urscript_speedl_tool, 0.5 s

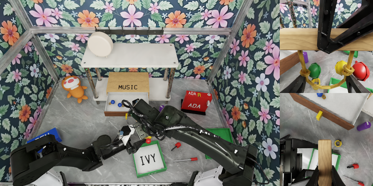R 19 636 342, -22 87 44, 87 -2 49, 20. L 9 703 340, 87 3 49, 49 -1 -87, 68. Camera 883, 1 76 65, 100 -1 0

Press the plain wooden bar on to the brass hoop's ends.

speedl(in_tool([-0.013, 0.004, 0.009, -0.02, -0.04, -0.01]), a=5) # right
rq_move(255) # right
speedl(in_tool([-0.002, 0.000, 0.000, 0.01, -0.01, -0.01]), a=5) # left
rq_move(100) # left
